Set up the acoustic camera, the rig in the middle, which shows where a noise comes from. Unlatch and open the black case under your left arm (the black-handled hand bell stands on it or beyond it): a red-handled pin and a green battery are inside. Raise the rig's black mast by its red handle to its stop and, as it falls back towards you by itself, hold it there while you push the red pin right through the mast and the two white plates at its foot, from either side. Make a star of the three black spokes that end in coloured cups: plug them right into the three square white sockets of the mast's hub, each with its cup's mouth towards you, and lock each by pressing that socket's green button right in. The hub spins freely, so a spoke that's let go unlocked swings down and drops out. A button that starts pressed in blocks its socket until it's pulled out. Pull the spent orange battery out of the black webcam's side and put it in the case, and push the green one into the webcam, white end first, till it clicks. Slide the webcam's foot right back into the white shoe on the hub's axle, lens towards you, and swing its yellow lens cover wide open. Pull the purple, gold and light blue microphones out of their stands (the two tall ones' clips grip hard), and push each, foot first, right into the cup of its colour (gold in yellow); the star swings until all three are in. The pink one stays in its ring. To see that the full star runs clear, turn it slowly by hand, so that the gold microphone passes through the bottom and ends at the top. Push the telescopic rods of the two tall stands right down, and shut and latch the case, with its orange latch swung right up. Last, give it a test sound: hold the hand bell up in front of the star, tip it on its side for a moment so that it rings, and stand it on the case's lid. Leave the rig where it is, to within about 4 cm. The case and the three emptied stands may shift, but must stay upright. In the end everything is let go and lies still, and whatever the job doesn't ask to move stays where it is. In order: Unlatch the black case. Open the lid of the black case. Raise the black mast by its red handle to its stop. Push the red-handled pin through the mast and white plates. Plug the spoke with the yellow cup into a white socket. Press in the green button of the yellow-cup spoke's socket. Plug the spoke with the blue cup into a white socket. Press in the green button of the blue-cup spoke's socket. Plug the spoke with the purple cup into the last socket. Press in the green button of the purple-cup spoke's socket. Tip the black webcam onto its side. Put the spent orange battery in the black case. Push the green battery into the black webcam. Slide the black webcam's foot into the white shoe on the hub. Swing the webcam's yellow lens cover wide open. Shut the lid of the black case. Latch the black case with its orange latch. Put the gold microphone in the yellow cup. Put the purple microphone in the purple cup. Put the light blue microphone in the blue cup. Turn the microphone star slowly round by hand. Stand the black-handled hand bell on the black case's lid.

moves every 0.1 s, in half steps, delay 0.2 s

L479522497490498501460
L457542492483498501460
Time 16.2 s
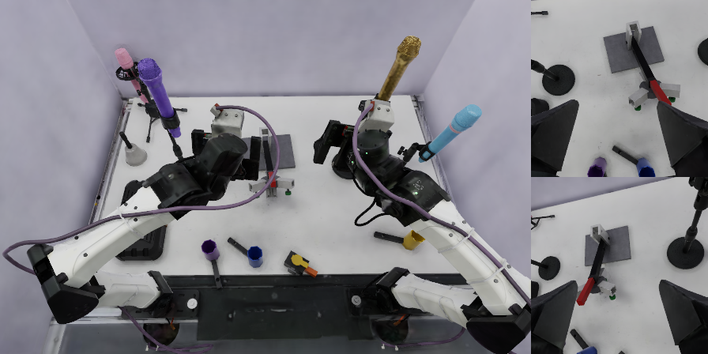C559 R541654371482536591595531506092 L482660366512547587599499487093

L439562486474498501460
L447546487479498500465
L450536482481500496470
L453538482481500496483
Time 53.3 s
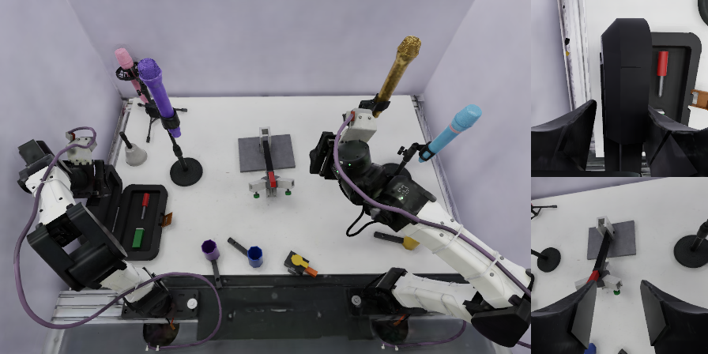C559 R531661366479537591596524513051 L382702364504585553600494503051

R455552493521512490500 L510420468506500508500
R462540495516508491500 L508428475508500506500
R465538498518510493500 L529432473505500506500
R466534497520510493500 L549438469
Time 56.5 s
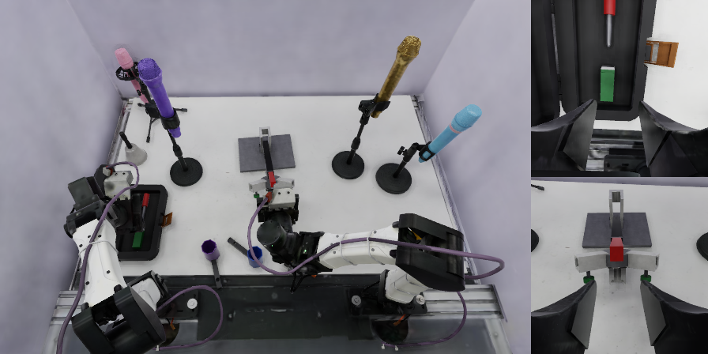C559 R506696359489513599599500511051 L409710342499586550599496509051

L486502502502496506500
L487502500502496506500
L487502500501496504500
L490500501
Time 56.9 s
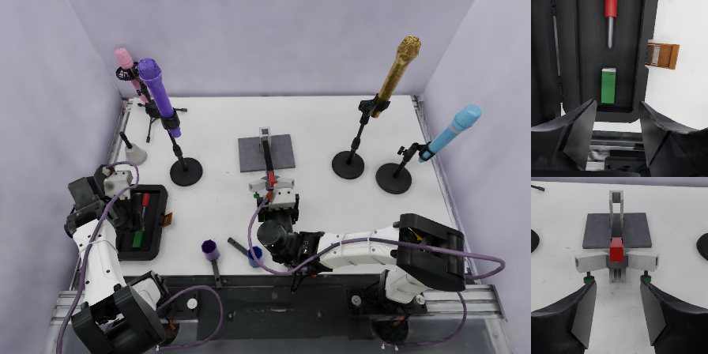C559 R506696359489513599599500511051 L408711342498586551599496510051

L493498501
L496498501
hold
hold
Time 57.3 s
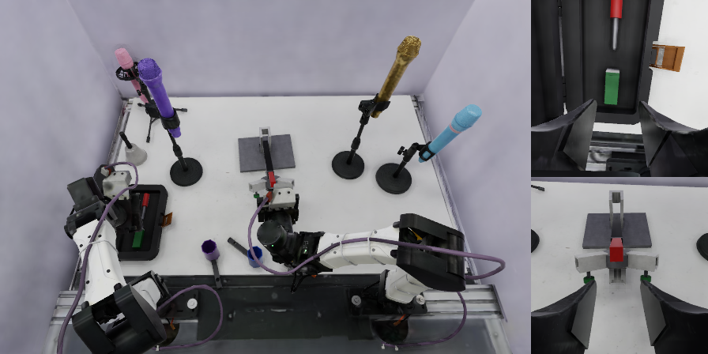C559 R506696359489513599599500511051 L407711343496586551599498511051

hold
hold
L506508526484504500488
L511514553469506497488
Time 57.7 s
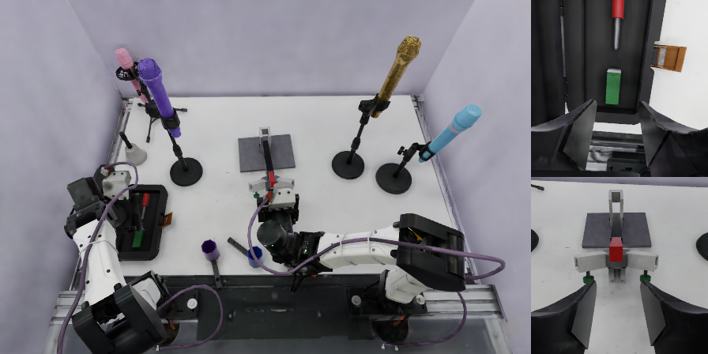C559 R506696359489513599599500511051 L407711343496586551599498511051

L508512553470504499491
L503508568467502499500
L499508564466496500500
L497496558474496501500
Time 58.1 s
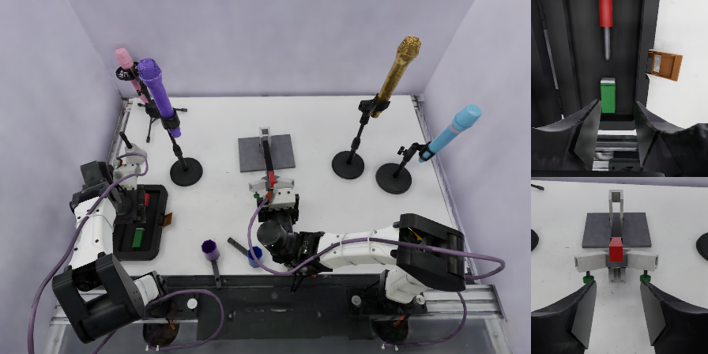C559 R506696359489513599599500511051 L409716349500593537600498505040

L500512555469498500500
L497516537466498500500
L494514542465500498500
L495516541467500499500
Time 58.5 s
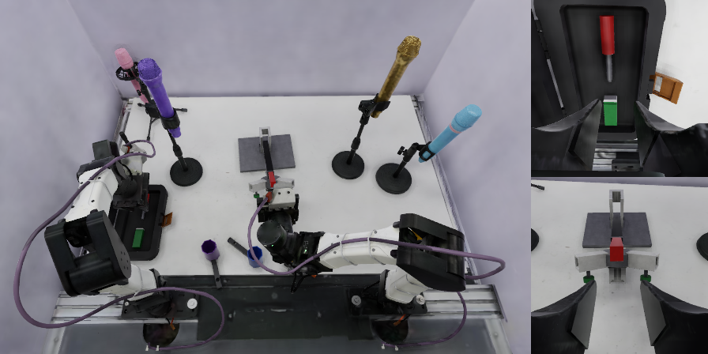C559 R506696359489514598599500511051 L407717360499597524600500506040

L498512523470500499500
L500506513475500498500
L502502509477500498500
L504502505480500498500
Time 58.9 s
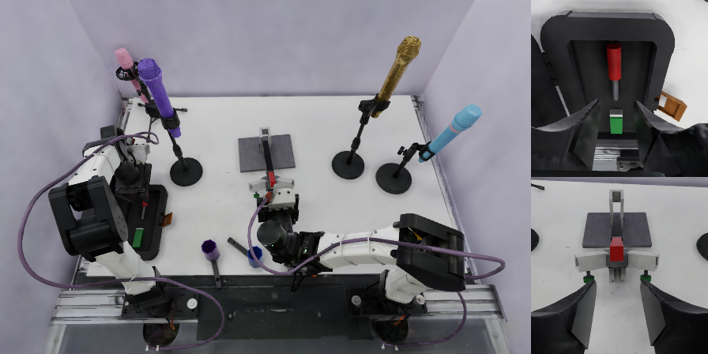C559 R506696359489514598599500511051 L405721367500599512600499504040

L504502502480500498500
L506500500482500497500
L505500503482500497500
L507500502483500499500
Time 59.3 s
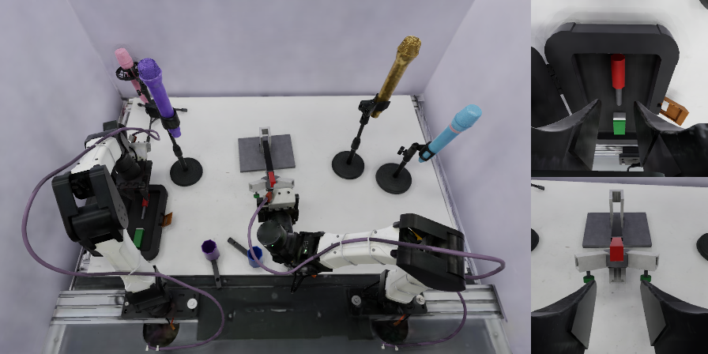C559 R506696359489514598599500511051 L404723370501600506600499504040

L509498498486500499500
L511496491489500499500
L511492491490500498500
L511492491492500499500
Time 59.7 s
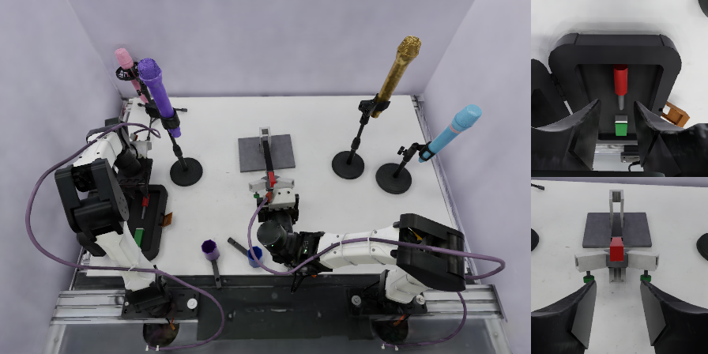C559 R506696359489514598599500511051 L403724372501600503600499503040

L509492492492500499500
L509492492492500499500
L508494494493500498500
L506496492
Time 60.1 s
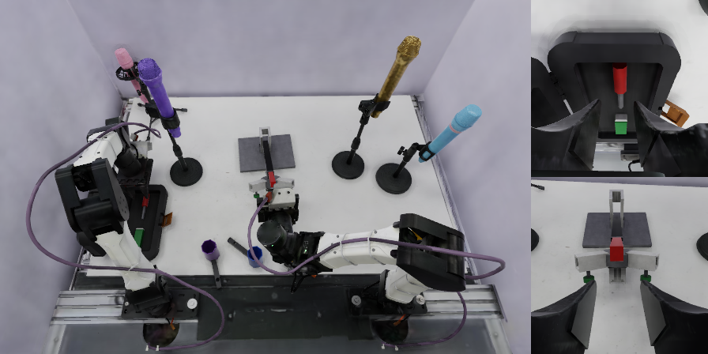C559 R506696359489514598599500511051 L403723372501600502600499503040

L504500492
L502500496
hold
hold
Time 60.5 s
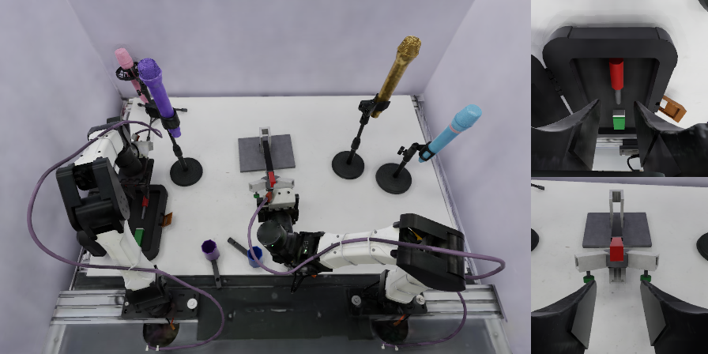C559 R506696359489514598599500511051 L404722370502600499600499503040

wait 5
R497502518 L500520503
R494504534 L501538502
R494504534 L501540502
R491504542 L503544497
R487504540 L503542495
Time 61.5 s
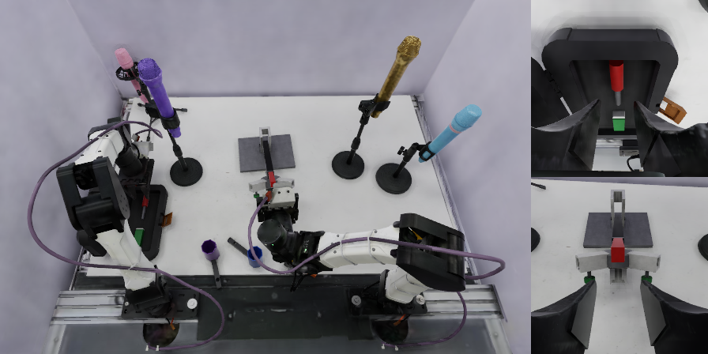C559 R506696361489514598599500511051 L404725371501600499600499503040

R485502541 L503540495
R483498533 L503532495
R480492530504498505500 L503528495
R479488528505498506500 L502526493
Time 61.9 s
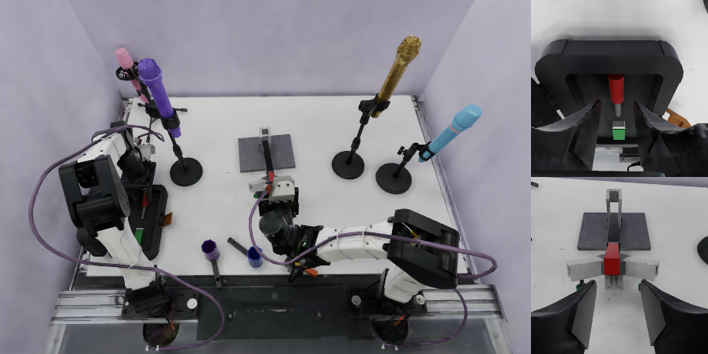C559 R507699365489515598599497511051 L404729371502600499600499503040

R480486532505498506500 L504526492
R482486534504500507500 L504528489
R480486532504500507500 L504528489
R479484531504500507500 L504528489
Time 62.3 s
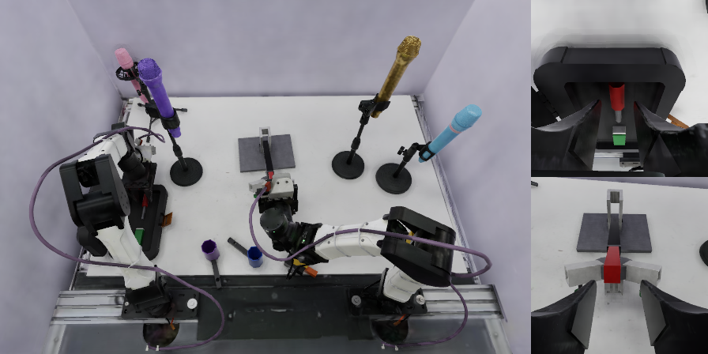C559 R506700367489515598599497512051 L404730372501600500600499503040

R479484525504498507500 L504522489
R481482521504500507500 L504520489
R481482518504500507500 L504516489
R483482517505500506500 L504514489
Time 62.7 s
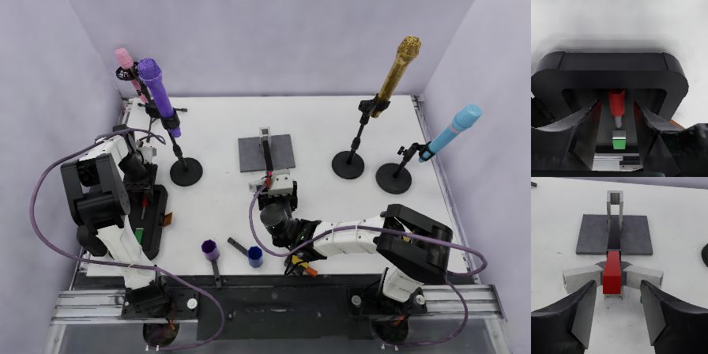C559 R506700369488515598599497512051 L404732372501600500600499503040

R483484517505500506500 L505514488
R484484516504500505500 L505514488
R488486513502500506500 L504512489
R491488508 L503508495
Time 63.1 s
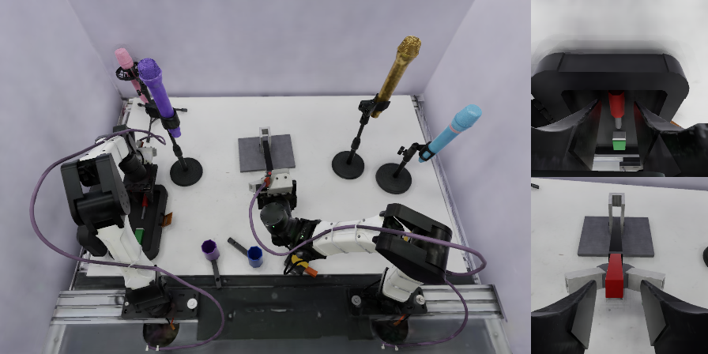C559 R505699370488514598599498513051 L404733371501600499600499503040

R495494504
hold
hold
hold
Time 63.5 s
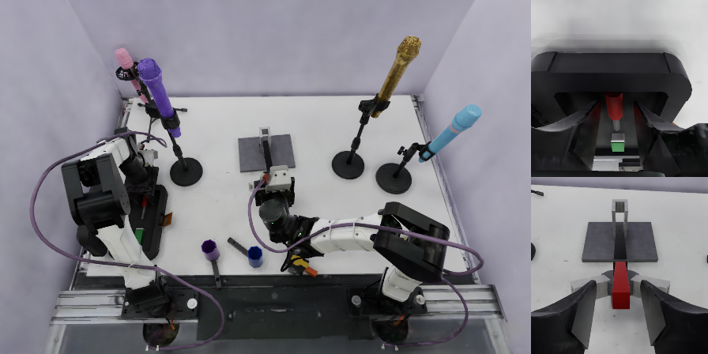C559 R503697371487513598599500513051 L405734370502600499600498503040

hold
hold
R502502499500502500460 L499500498500500500460
R502500499500500500460 L499500498500500500460
R502502499500500500460 L499500498500500500473
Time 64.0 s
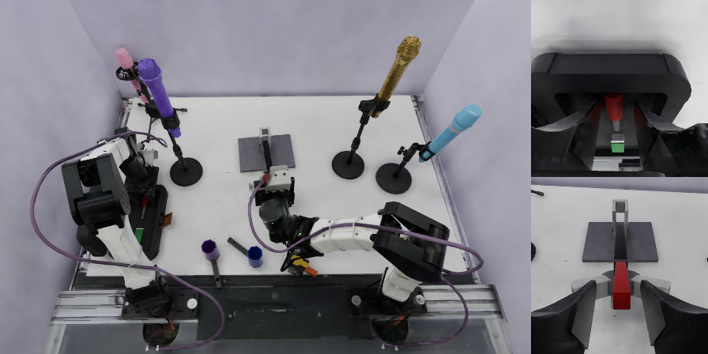C559 R503698371487513598599500513041 L405734370502600499600498503027

R499500498500500500487 L500498500500500500486
R497500497500498500487 L500498500500500500486
R497500497500498500487 L499498498500500500486
R496476517 L500470500
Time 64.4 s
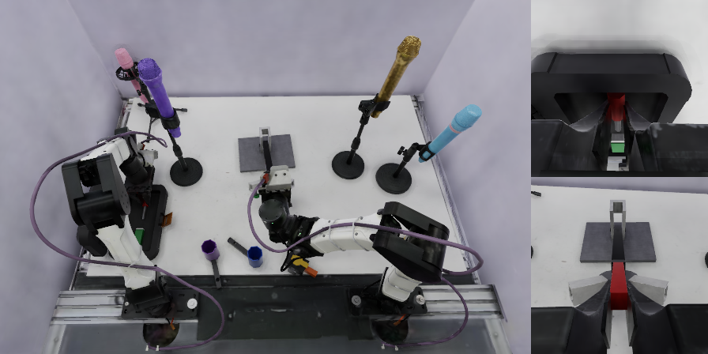C559 R504698372489513599599499512014 L404734370501600499600499503015

R493452535497498500490 L499440498
R493428553494500500490 L514412488504496502490
R491412567 L524386485511492504490
R497420565494496500490 L542384472521486506490
R498438557493494498490 L556392461524482506490
R499450548494494500490 L566416445524478506490
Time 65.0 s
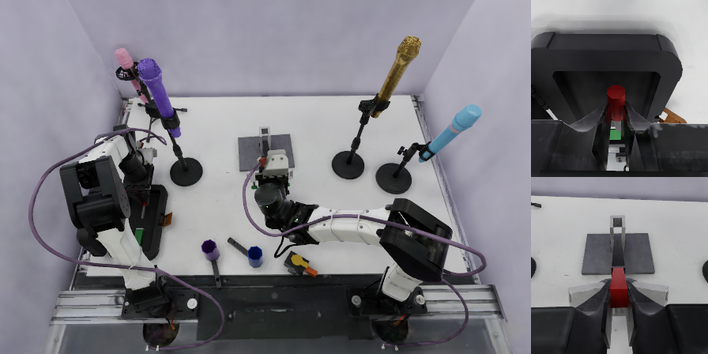C559 R502687380491514599600500509014 L407724369501600501600499505015

R500464537496496498490 L549446453515482503490
R498466538 L548454457515480503490
R498466544496498498490 L546452461519478504490
R497458552 L557448452521476506490
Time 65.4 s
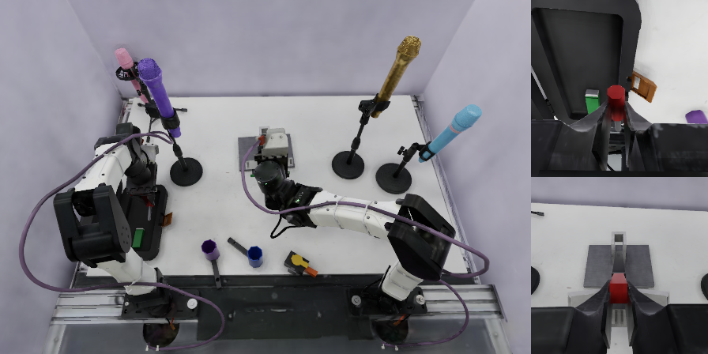C559 R502682386489517598599500511014 L416715361499599510599500512015

R496468542 L547448466521480506490
R496472542 L545446467522478505490
R496472545 L543452461519474504490
R495468556499498498490 L551454446518472506490
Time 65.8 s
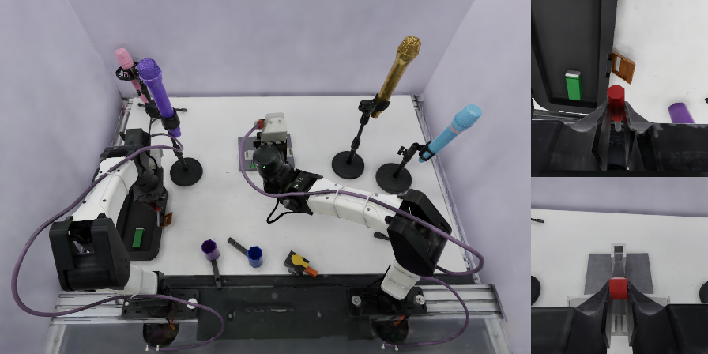C559 R501677392490518598599500510014 L425708356496598520598501519015

R495474546 L542456457517478504490
R496476548496496498490 L540454458519474504490
R494478549 L540456458519470504490
R492476559 L551454452521468506490
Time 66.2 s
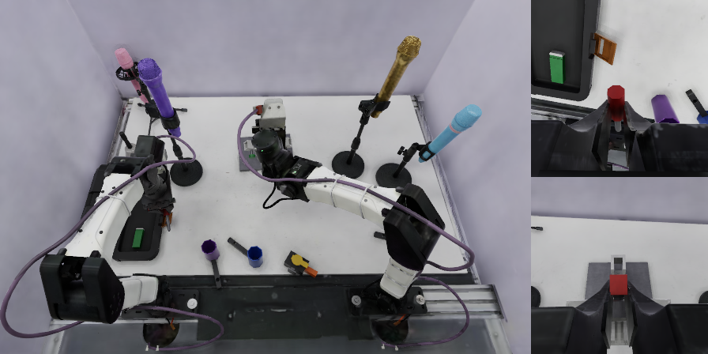C559 R501673399490519598600500510014 L433702349493596528596500527015

R493482545 L537462463518474506490
R493482553497496500490 L537466485524468501490
R491482567496496498490 L542468506530460495490
R491484560 L534472513529466497490
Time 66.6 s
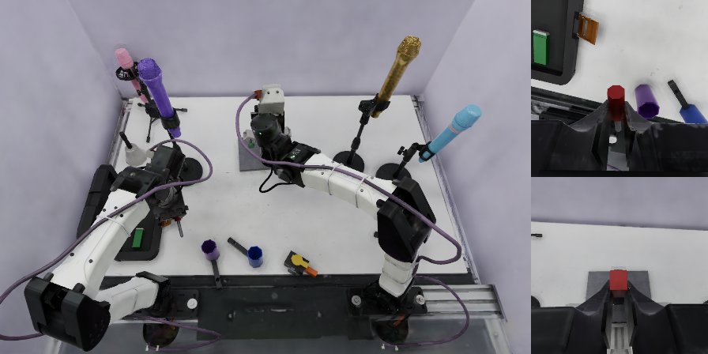C559 R500669406490521597600500510014 L442698343489593534594498534015

R489486567496496498490 L541472533535466489490
R490490569496496498490 L539472556541462484490
R489494559496496498490 L529474556538468486490
R490496566496494498490 L542478569543470482490
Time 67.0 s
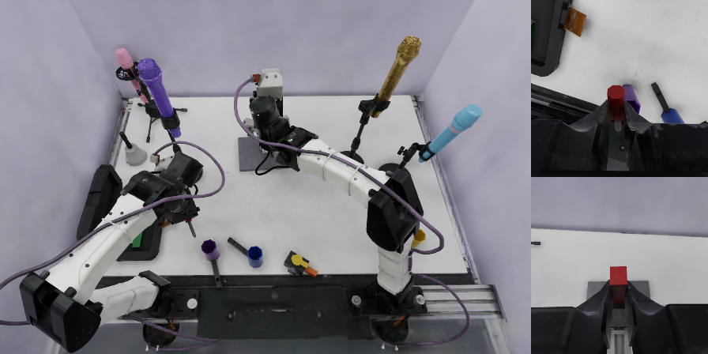C559 R499667417491523597600500509014 L449697344487590542589492545015

R487498568496494498490 L547482578544468481490
R489500559496494498490 L538486567538474486490
R491502536 L546484576541474484490
R494504508 L548480582546470480490
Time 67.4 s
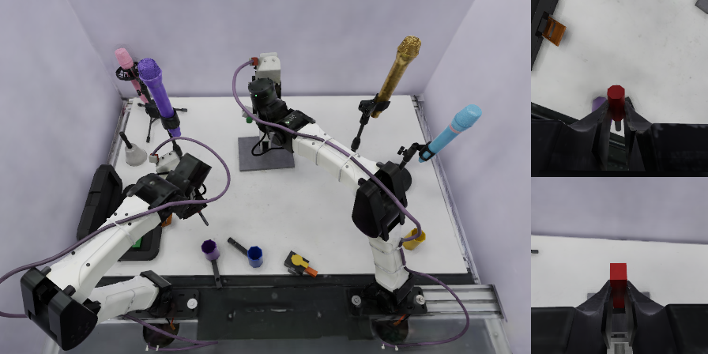C559 R498665428491524597600500510014 L456696351488584553583479552015

R494504500 L539480571541474484490
R494502500 L547478578543472482490
R494504500 L550476584546470480490
R494504500 L539476571540474482490
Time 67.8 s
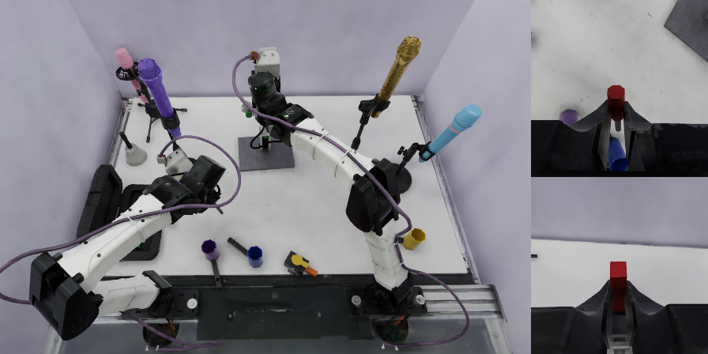C559 R498666429491524597600500510014 L463697359488577563576466556015

R494504500 L542478577543472479490
R494502500 L543472584547470476490
R494502500 L535472573541474481490
R496502498 L533480582543476477490
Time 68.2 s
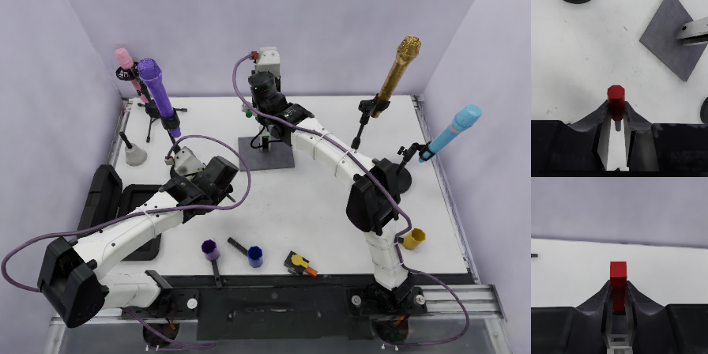C559 R498666429490525596599500510014 L469697367486568572567453557015

R496502498 L525482592546474471490
R496502498 L517480580541478474490
R496502498 L511486588541480471490
R496502498 L500484597543482467490
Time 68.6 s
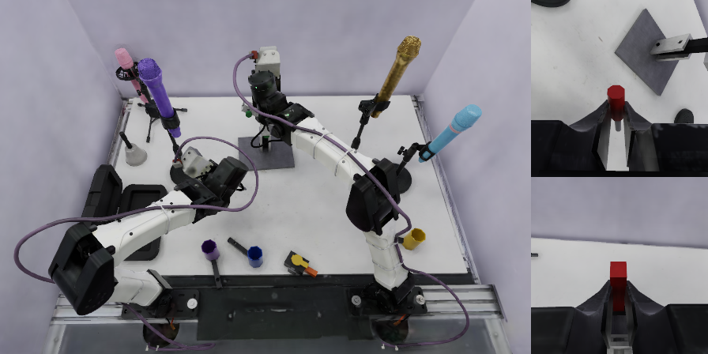C559 R498666429490525596599500511014 L475701375486560579558440555015

R496502498 L494482592539482469490
R496502498 L495490596540486466490
R496502498 L501486601542488460490
L502482592540492461490
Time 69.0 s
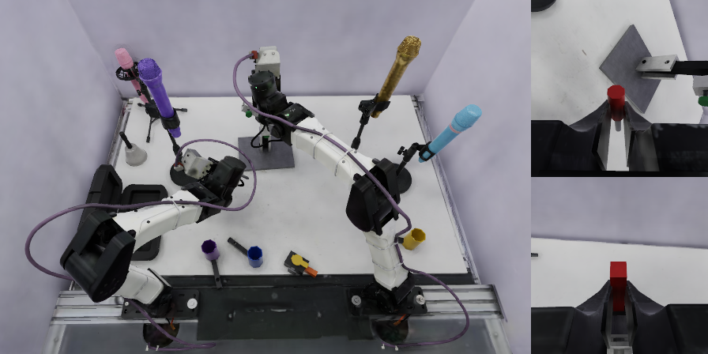C559 R498666429490525596599500511014 L473705385485552584547429552015

L502486595540492461490
L504480598543494458490
L506474591542496460490
L503480594543496458490
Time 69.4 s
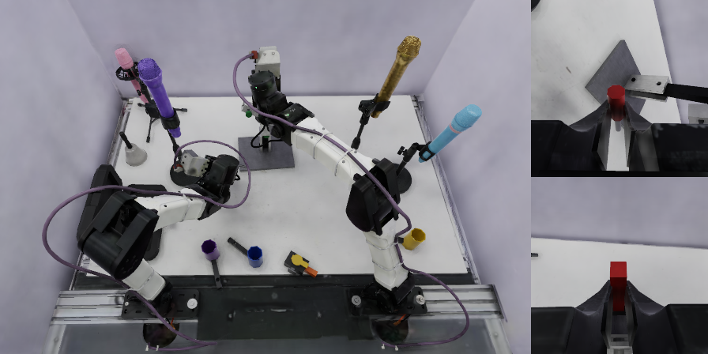C559 R498666429490525596599500511014 L472711397487544589534418545015

L502476595545494457490
L504468588545496460490
L504464588543496461490
L510442589546496461490
